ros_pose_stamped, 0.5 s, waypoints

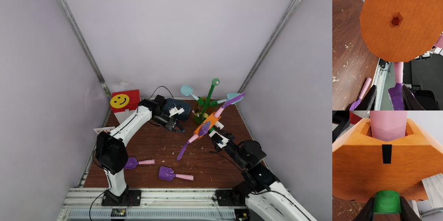R 264 -174 260, 88 45 -15, 44 -64 64, 32. L 268 -13 256, -37 -86 -36, -48 -16 86, 41. Camera -49 63 800, 64 1 -77, 0 -100 -1
right_pose: {position: {x: 0.2641, y: -0.1743, z: 0.2603}, orientation: {x: 0.630, y: 0.421, z: 0.648, w: 0.073}}
right_gripper: {position: 0.0319}
left_pose: {position: {x: 0.2679, y: -0.0134, z: 0.2565}, orientation: {x: 0.760, y: -0.321, z: -0.003, w: 0.565}}
left_gripper: {position: 0.0405}

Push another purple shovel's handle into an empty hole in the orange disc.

right_pose: {position: {x: 0.2661, y: -0.1763, z: 0.2563}, orientation: {x: 0.728, y: 0.343, z: 0.594, w: 0.007}}
right_gripper: {position: 0.0000}
left_pose: {position: {x: 0.2880, y: 0.0966, z: 0.1765}, orientation: {x: 0.824, y: -0.388, z: 0.120, w: 0.394}}
left_gripper: {position: 0.0412}
